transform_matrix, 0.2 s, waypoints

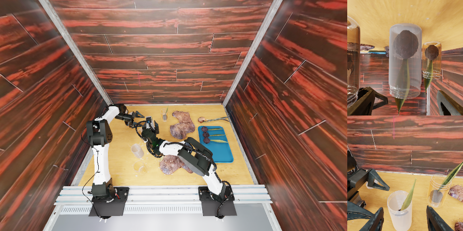R 403 101 176, 97 20 -14, 20 -98 -3, 59. L 468 188 107, 0 -90 -43, 100 0 -1, 83. Camera -46 -66 797, 64 0 -77, -1 -100 -1
right matrix: 0.142 0.203 0.969 0.403 0.002 -0.979 0.205 0.101 0.990 -0.027 -0.139 0.176; gripper: 0.059
left matrix: -0.009 1.000 0.000 0.468 0.428 0.004 -0.904 0.188 -0.904 -0.008 -0.428 0.107; gripper: 0.083

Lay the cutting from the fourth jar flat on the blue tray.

right matrix: 0.127 0.183 0.975 0.409 0.005 -0.983 0.184 0.104 0.992 -0.018 -0.126 0.169; gripper: 0.060
left matrix: -0.007 1.000 0.000 0.468 0.429 0.003 -0.904 0.188 -0.903 -0.006 -0.429 0.107; gripper: 0.084
